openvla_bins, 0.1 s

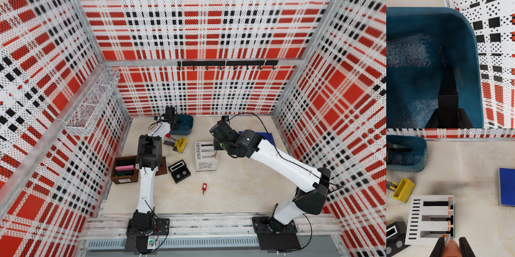R 135 53 756, -8 -8 99, 100 -4 7, 14. L -146 -53 1122, -3 -12 99, 24 -97 -11, 16. Camera 896, 0 -65 -76

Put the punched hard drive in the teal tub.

128 128 128 128 128 128 0 128 128 128 129 128 128 78
